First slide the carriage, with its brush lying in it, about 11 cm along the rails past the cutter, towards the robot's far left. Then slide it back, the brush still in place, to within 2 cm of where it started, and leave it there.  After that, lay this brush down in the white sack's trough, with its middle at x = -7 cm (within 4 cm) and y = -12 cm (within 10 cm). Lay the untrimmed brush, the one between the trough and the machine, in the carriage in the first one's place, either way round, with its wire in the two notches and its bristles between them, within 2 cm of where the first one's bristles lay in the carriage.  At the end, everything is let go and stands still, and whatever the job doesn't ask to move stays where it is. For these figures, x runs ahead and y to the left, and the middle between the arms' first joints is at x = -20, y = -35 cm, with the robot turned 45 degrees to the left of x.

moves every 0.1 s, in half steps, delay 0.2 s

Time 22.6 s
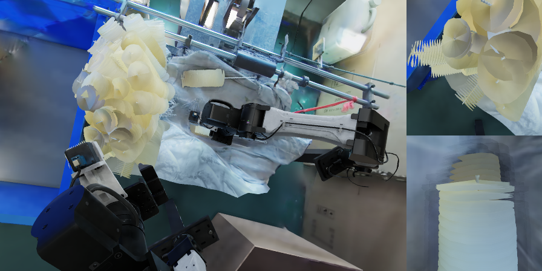C578 R554702270485599494528510595028 L487615241483590540591498542095

hold
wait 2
R498498501500500500514
R498498501500500500512
R498498501500500500511
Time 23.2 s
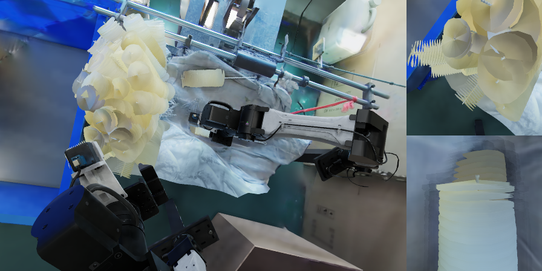C578 R554702269486599493528510595029 L487615241483590540591498542095

hold
hold
hold
R498480501
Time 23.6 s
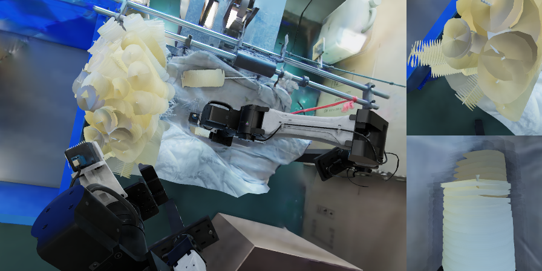C578 R554702269486599493528511595040 L487615241483590540591498542095

R498462501
R496420502
R496382502
R495346503
R495324503502500508500
R501322513501500506500
